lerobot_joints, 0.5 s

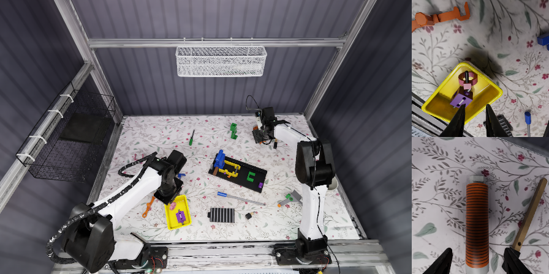R joints 9 125 96 -30 11 -8, 537 -251 64, 52 -11 -84, 17 -96 23, 63. L joints -30 77 56 -65 0 -86, 198 191 98, 5 -2 -100, 83 -56 5, 25. Camera -123 62 872, 63 -1 -78, -2 -100 0
{"right_j1.pos": 8.7, "right_j2.pos": 124.6, "right_j3.pos": 95.8, "right_j4.pos": -30.0, "right_j5.pos": 11.0, "right_j6.pos": -8.1, "right_grip.pos": 67, "left_j1.pos": -29.9, "left_j2.pos": 77.5, "left_j3.pos": 56.2, "left_j4.pos": -65.2, "left_j5.pos": 0.3, "left_j6.pos": -85.8, "left_grip.pos": 27}

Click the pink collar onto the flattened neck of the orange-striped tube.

{"right_j1.pos": 8.7, "right_j2.pos": 124.6, "right_j3.pos": 95.8, "right_j4.pos": -30.0, "right_j5.pos": 11.0, "right_j6.pos": -8.1, "right_grip.pos": 67, "left_j1.pos": -29.8, "left_j2.pos": 77.9, "left_j3.pos": 55.9, "left_j4.pos": -67.3, "left_j5.pos": 0.2, "left_j6.pos": -86.1, "left_grip.pos": 26}
